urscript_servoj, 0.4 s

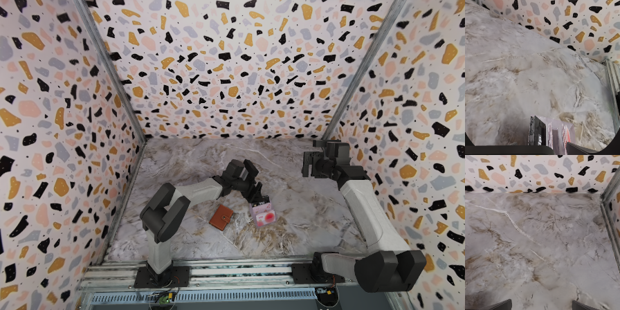R joints 0 72 71 -41 1 0, 335 -305 233, 75 -1 -66, 0 -100 1, 73. L joints -41 107 69 4 36 1, 292 -86 110, 11 -88 -47, -90 -28 32, 62. Camera -133 61 883, 66 -4 -75, -3 -100 3
servoj([0.0063, 1.2514, 1.2426, -0.7186, 0.0096, -0.0029]) # right
rq_move(2) # right
servoj([-0.7208, 1.8741, 1.2033, 0.0613, 0.6242, 0.0165]) # left
rq_move(42) # left

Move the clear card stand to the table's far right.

servoj([-0.7307, 1.8865, 1.1794, 0.0867, 0.6150, 0.0152]) # left
